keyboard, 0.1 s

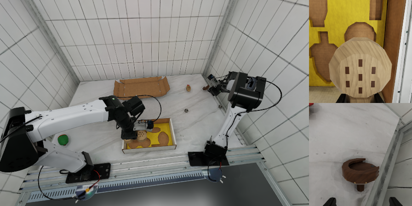R 437 611 692, -16 63 76, 75 -41 51, 57. L -102 565 278, 19 98 2, 9 0 -100, 28. Camera 675, 0 75 66, 100 0 0

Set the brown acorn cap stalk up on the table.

R> a1 f6 w6 z15 L> d3 f9 x11
